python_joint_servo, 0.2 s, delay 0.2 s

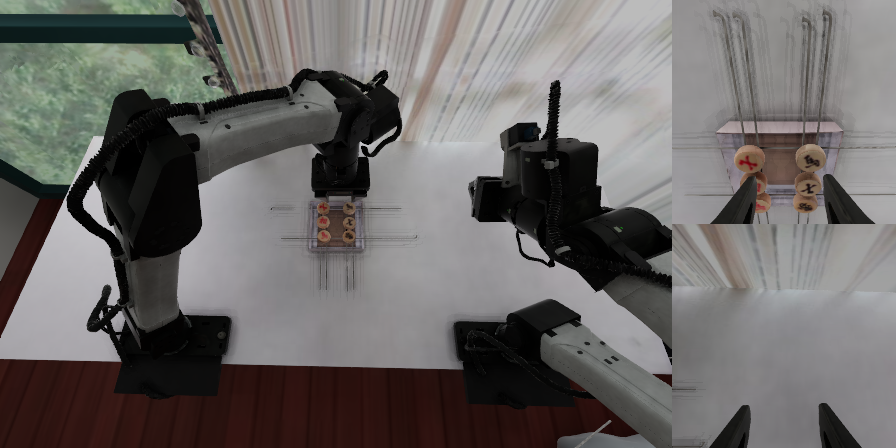R joints 21 46 32 -32 13 13, 251 -255 137, 71 3 -70, 4 -100 -1, 48. L joints -49 120 99 -69 0 -51, 265 7 70, 0 1 -100, 4 -100 -1, 47. Camera -38 2 614, 41 2 -91, 2 -100 -1
right.servo_j([0.361, 0.806, 0.565, -0.561, 0.224, 0.233])
right.gripper.move(0.048)
left.servo_j([-0.854, 2.098, 1.730, -1.208, -0.002, -0.890])
left.gripper.move(0.047)

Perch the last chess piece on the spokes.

left.servo_j([-0.746, 1.864, 1.574, -1.270, -0.001, -0.771])
left.gripper.move(0.048)
